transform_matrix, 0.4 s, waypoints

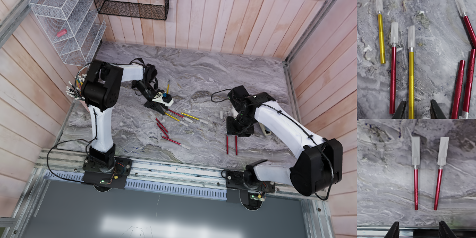R 166 -218 99, 0 1 -100, 0 -100 -1, 39. L 277 98 42, -32 -62 -71, -89 45 1, 26. Camera -192 -1 850, 47 3 -88, 11 -99 2
right matrix: 1.000 -0.001 -0.004 0.166 -0.001 -1.000 0.011 -0.218 -0.004 -0.011 -1.000 0.099; gripper: 0.039
left matrix: -0.317 -0.893 -0.318 0.277 -0.640 0.450 -0.623 0.098 0.700 0.006 -0.714 0.042; gripper: 0.026

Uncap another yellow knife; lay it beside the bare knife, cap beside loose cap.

right gripper: 0.040
left matrix: -0.306 -0.897 -0.319 0.277 -0.643 0.442 -0.626 0.088 0.703 0.014 -0.712 0.029; gripper: 0.027
